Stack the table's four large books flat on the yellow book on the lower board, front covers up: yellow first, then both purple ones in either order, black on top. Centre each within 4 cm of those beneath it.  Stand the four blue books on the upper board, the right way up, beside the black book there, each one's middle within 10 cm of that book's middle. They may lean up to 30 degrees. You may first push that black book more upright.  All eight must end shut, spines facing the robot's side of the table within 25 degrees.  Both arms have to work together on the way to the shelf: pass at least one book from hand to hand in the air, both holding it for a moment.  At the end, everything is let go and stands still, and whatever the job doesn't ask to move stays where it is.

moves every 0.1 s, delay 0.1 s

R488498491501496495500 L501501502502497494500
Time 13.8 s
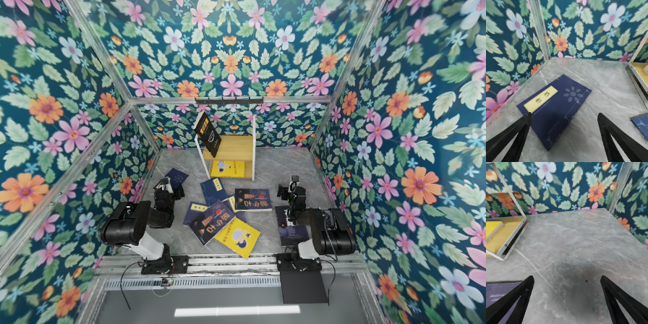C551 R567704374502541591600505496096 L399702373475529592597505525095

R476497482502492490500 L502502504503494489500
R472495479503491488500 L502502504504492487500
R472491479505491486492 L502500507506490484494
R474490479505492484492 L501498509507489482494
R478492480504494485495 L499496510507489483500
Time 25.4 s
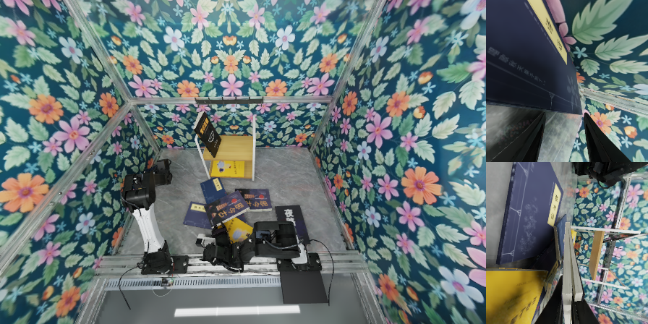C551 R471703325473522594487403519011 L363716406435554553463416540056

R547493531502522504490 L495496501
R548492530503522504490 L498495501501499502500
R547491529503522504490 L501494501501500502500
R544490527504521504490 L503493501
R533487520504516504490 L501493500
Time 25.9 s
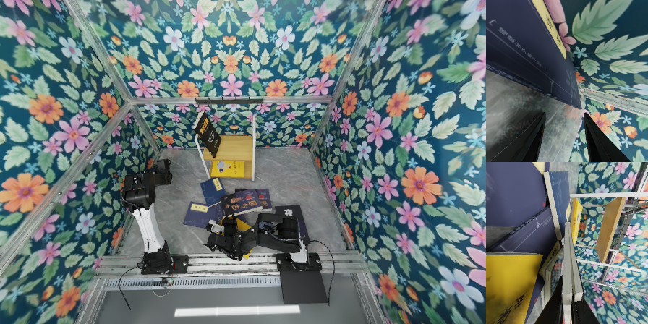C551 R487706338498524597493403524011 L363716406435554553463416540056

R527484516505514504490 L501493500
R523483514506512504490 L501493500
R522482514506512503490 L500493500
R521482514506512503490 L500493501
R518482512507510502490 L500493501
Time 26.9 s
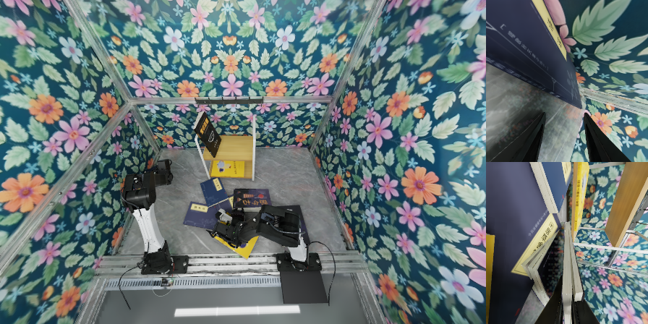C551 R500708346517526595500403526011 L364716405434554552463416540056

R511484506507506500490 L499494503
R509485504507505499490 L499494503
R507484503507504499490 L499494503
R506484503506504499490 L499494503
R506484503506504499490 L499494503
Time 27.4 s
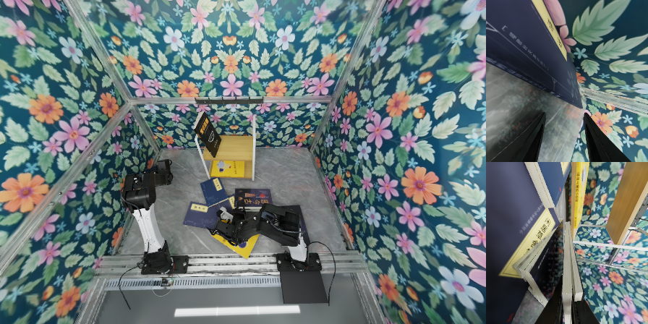C551 R501708347519526595502403526011 L364716405434554552464416541056

R506484503507504499490 L499495502
R506486503506503499490 L499495502
R505489502505502500490 L499495502
R503492501503501500490 L499496502
R502494500 L499496502
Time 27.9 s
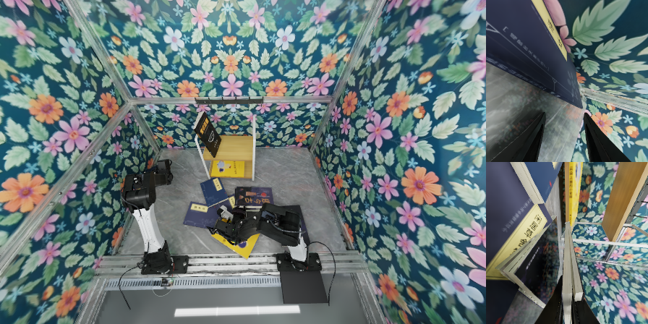C551 R502705348522521595502402521011 L364716405434554552464416541056

R502497500 L499496503
L499496502
R501502499 L499496502
R500503500 L499496503
R500502500 L499496502
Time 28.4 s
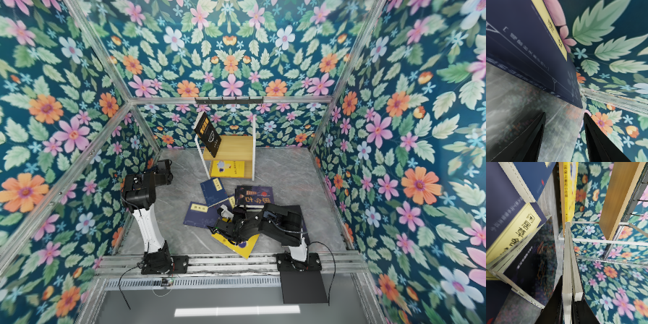C551 R503703348522520595502402520011 L364716405434554552464416541056

R500502500 L499496502
R500502500 L499496502
L499496502
L499496502
L499496502
L499496502
R498508499497500501490 L498496493502498501500
R496515498495499501490 L497496483503495502500
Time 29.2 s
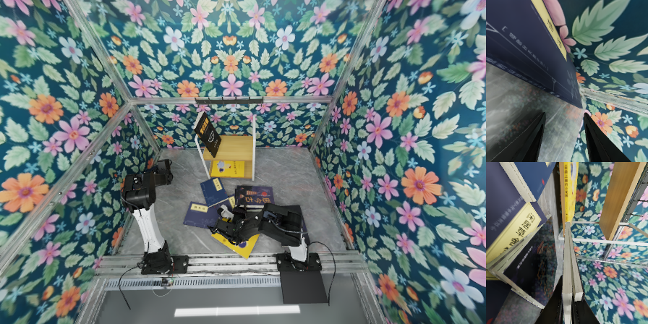C551 R503703348522520595502402520011 L364716405434554552464416541056

R494521497494499502490 L496497474503493503500
R491526497492499502490 L494498470503490504500
R491525499487499503514 L492498470504489504500
R493521500483499504500 L492497470505488504500
R496518502480499505514 L488498478505489503500
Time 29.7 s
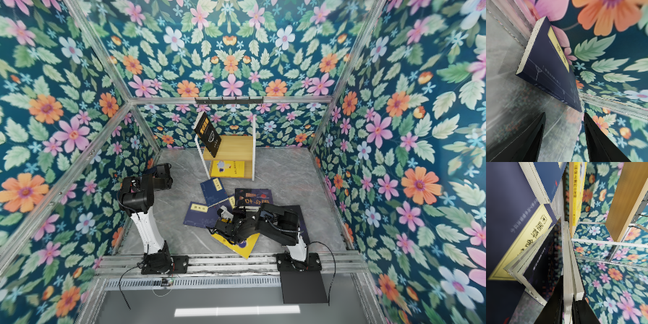C551 R502708348522526594503403526017 L363715396429551548464414537056

R498517502478499506500 L484499487506490502500
R497515501477499507514 L480502498506492501496
R495513500476498508513 L477506502505493499500
R491511490481498507507 L474510504504494498494
R489510479486498505500 L475514507503495498500
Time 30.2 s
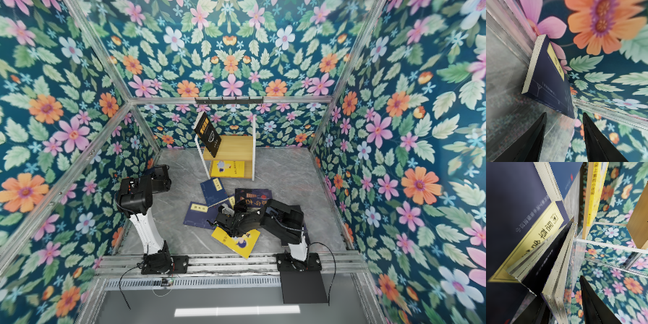C551 R503711350522545587507411544038 L359712393424546546464411528052

R487508470490498503500 L477519509502496497495
R487506466493499503500 L473522509502496496500
R487494465494500503500 L475523507503496496482
R491483467494501503500 L484524500501497497483
R495482473495502503500 L497521499500499498491
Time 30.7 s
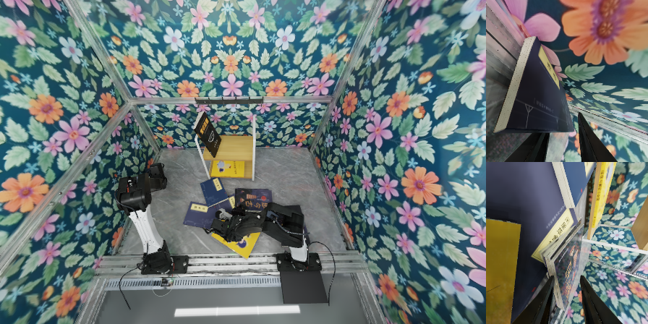C551 R499709342519550585507413549038 L351714396423545545462411524035

R504483476495508506500 L501522500500499498483
R510486477495514509500 L503525498500499498483
R515495481494519512507 L503524497499499498488
R518503483494522515507 L501521497498499498494
R521511484493524516506 L500519497498500498493
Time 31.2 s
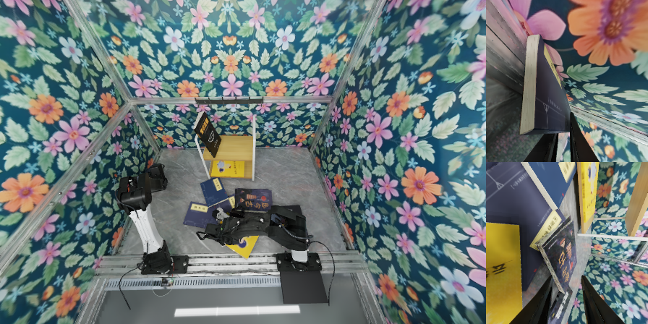C551 R499701336522551583522414547043 L352715396423544545461410521016

R521513485493526516500 L498517496497499499493
R519514486493526517500 L497516496497499499490
R520515487493527517500 L496514496497499500490
R521517487493527516506 L494512495496499501487
R520516486493527516505 L493511494496499501488
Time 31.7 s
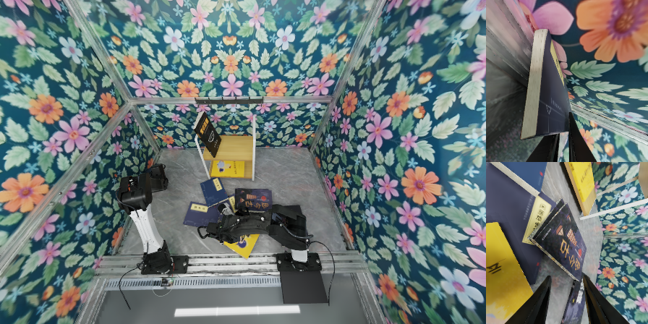C551 R505702334531558576552423538048 L353716397424546547459411520013

R518515486493526516505 L498502494494500503488
R516514486493524514500 L502495494492501504490
R515512487493521512500 L504490494491501504490
R511509487493515508500 L502490493491501505490
R510508487494513507500 L500488492491501505490
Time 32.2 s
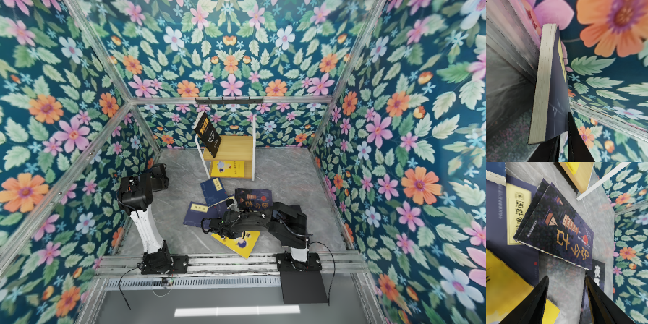C551 R510705333538565566572435523054 L356714397425547548459412522010

R510506487494512506500 L498489492490500506492
R511506488494511505500 L497489492490500507492
R512507488493511504500 L497489492490500507493
R512507488493510504500 L495489492491500507494
R512508487493510503500 L495489492491499507494
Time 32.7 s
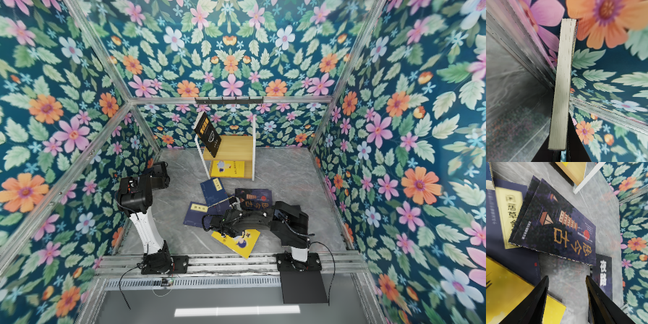C551 R511705333538568563580441516054 L359711397426548548460412526007

R512508487493509503500 L495488493492499507495
R511507487493508502500 L495489493493498506495
R510507488493507501500 L494491494495498505495
R508506489493505500500 L493492495497497505495
R508506489493504499500 L493493496498497504495
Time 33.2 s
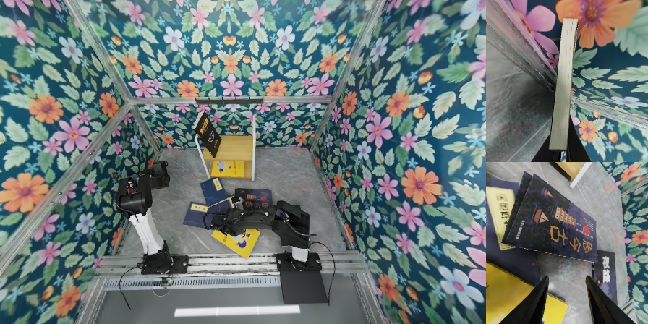C551 R512706332538570560583445511054 L360709396426548547463413532006

R508506489493504499500 L493493496498497504495
R507506489494504499500 L493493496498497504495
R507505490494503499500 L493494497498497504495
R505504492496502499500 L493494497498497504495
R504503495497501499500 L494494497499497503495
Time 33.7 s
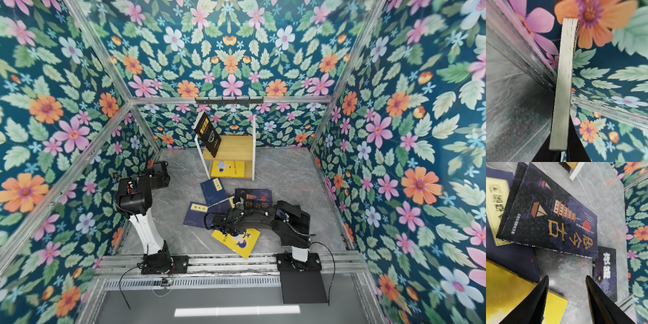C551 R513707330540572556583445511054 L360709396426548546464413533006

R501501498 L494495498500497503495
L494495498500498502495
L494495498501498502495
L494496498
L495496499
L495496499
L495496499
L495496499
L495496499
L495496499
L495496499
L495496499
L496496499
L496496499
L496496499
L496496499
L496496499
L496497499
L496497499
R504500500501506505506 L503483499498500503495
R508501499501513509506 L509470498495503505495
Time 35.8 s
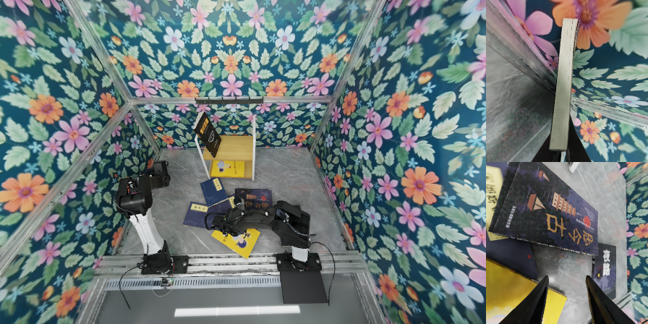C551 R514707329541573554583445512056 L360709396425548545465413534006

R508502499501513509500 L510468498495503505495
R510503496500515511500 L516462499494506505495
R511506494499515511500 L523466500492509504495
R512507492498517512500 L530469500489513503495
R509506493498514510500 L530482503490513499495
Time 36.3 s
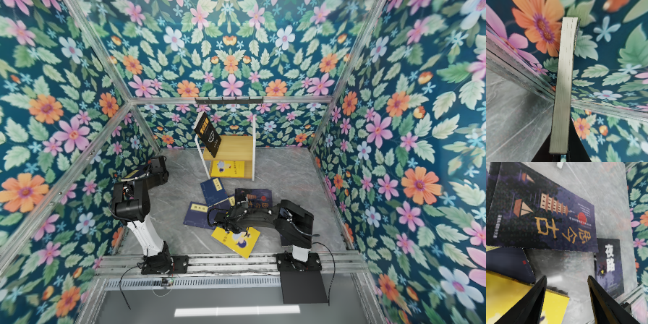C551 R517707330541576551588453499060 L360693394420541544475411538007

R508506493498514511505 L541492501490517497495
R509507493498514511505 L552503499489520494495
R511507493498516512500 L560507494487523493495
R508506493498513510500 L557516498488522491495
R508507493498514510500 L557519496487523491495
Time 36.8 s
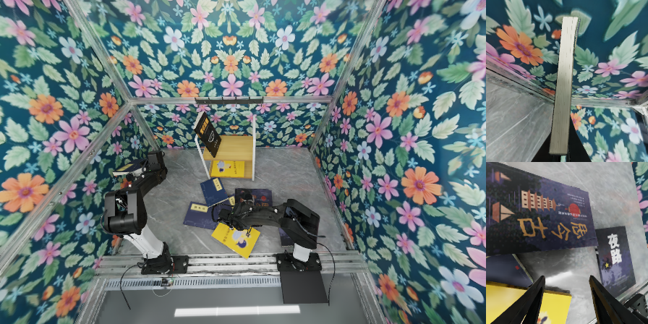C551 R520708329540580544592463485064 L365676389419535546486411544007

R508507492498515511500 L559522494486523491495
R510508492498516512500 L564522490485525491495
R508506493498513510500 L559522496488523490495
R507506493498513511506 L557521494488523490495
R507507493497514511506 L559522492486524491495
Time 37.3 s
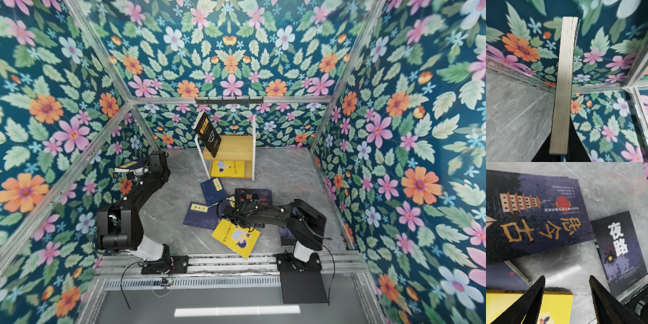C551 R522708329538584539592472472064 L375668384423536553495414550007

R509508492497516512500 L565522488484526491495
R506507493497513510500 L558524493486524491495
R506507492498514511500 L556523491485524492495
R506508492498515512500 L557525489483525494495
R508508492498516513500 L562524486482527496495
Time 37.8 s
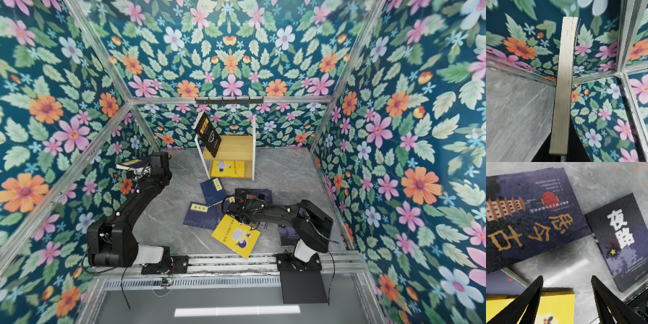C551 R525710328533588533589482458070 L385660377429536560505417555007

R509508492498518514505 L563519482482529498495
R508508492498520515505 L560518480482529501495
R506508492497517514500 L553523484482526500495
R507508492497518515500 L551523483482527503495
R508509492497520516500 L551523482481528506495
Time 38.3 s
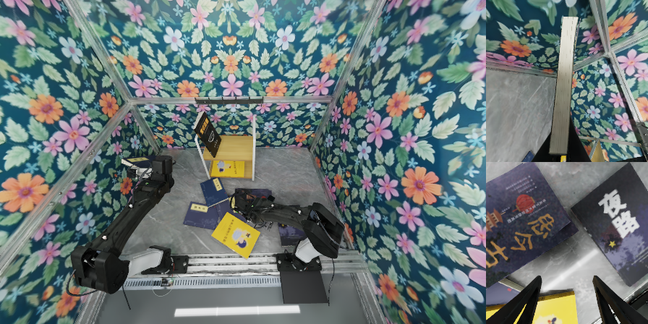C551 R529711327528592528581493442074 L397652370438535570522422558007

R509509491498523518506 L552521479481530509495
R508509491498524519506 L551518478482531511495
R507509491498524520506 L547520479482530513495
R507509492498524520500 L545522481481530514495
R506509493497524520500 L544523483482530516495
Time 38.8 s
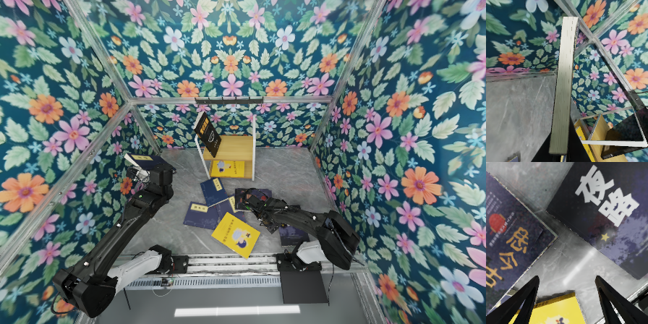C551 R535712325515596522561508421082 L407645359448530580550434557007

R505509493497523520500 L543523484482531516495
R504509493498523521505 L545523485482531517495
R504509492498522521505 L548521487483532517495
R504508493498522521505 L553522491483532517495
R503508494498522521500 L556521493482533518495
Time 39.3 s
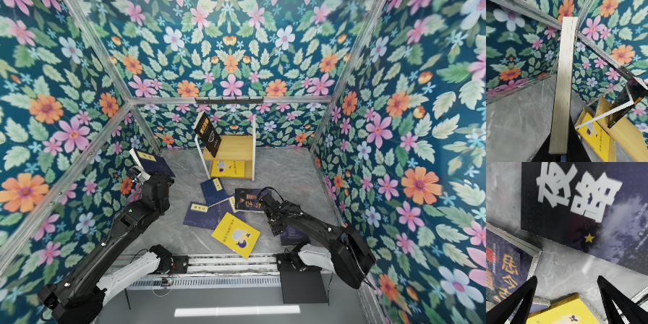C551 R541714324501598520531519407088 L413639350459525588574454548007

R499517494491516511500 L561519495483533517495
R495525494483509502500 L565515497483533517495
R492524496484504500500 L570512501484532514495
R491516499488502501500 L573513505484531513495
R491504503496502504500 L568518505484528511495
